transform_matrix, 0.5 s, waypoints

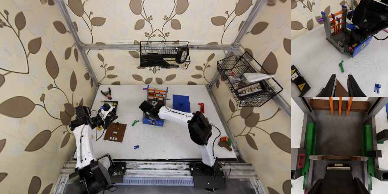R 356 14 90, 55 -9 -83, -15 -99 1, 44. L 247 265 242, 57 -70 -43, -78 -63 0, 20. Camera -127 70 889, 63 1 -78, 1 -100 -1
right matrix: 0.821 -0.154 0.549 0.356 -0.122 -0.988 -0.094 0.014 0.557 0.010 -0.830 0.090; gripper: 0.044
left matrix: 0.270 -0.779 0.565 0.247 -0.336 -0.627 -0.703 0.265 0.902 0.000 -0.431 0.242; gripper: 0.020

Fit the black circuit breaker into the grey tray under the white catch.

right matrix: 0.929 -0.140 0.343 0.353 -0.123 -0.990 -0.070 0.012 0.349 0.023 -0.937 0.077; gripper: 0.000
left matrix: 0.270 -0.780 0.565 0.247 -0.336 -0.626 -0.703 0.265 0.903 0.000 -0.431 0.242
